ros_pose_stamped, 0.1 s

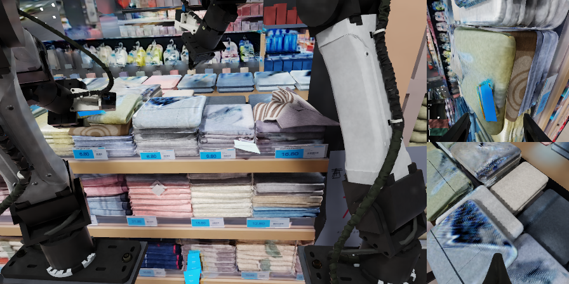R 438 90 225, 46 51 -73, 74 -67 0, 0. L 315 347 142, 81 1 -59, -59 -6 -81, 61. Camera -258 -29 347, 89 9 -45, 8 -100 -5
right_pose: {position: {x: 0.4378, y: 0.0902, z: 0.2246}, orientation: {x: -0.850, y: -0.377, z: -0.335, w: 0.151}}
right_gripper: {position: 0.0000}
left_pose: {position: {x: 0.3151, y: 0.3468, z: 0.1416}, orientation: {x: -0.650, y: 0.610, z: -0.325, w: 0.315}}
left_gripper: {position: 0.0607}

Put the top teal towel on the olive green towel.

left_pose: {position: {x: 0.3052, y: 0.3443, z: 0.1430}, orientation: {x: -0.641, y: 0.612, z: -0.335, w: 0.320}}
left_gripper: {position: 0.0610}
